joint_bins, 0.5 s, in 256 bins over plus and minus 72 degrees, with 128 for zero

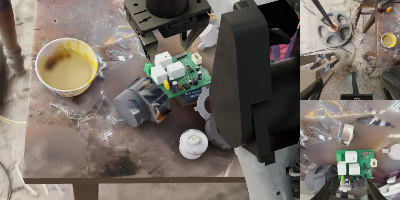R joints 18 136 124 -89 3 -4, 395 -112 70, -19 -11 -98, 38 -92 3, 53. L joints 12 77 98 -84 6 10, 275 269 305, 46 -1 -89, 0 -100 1, 93. Camera 1 -12 712, 44 -10 -89, -4 -99 9

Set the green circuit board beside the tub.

128 128 128 128 128 128 147 128 128 128 128 128 128 255
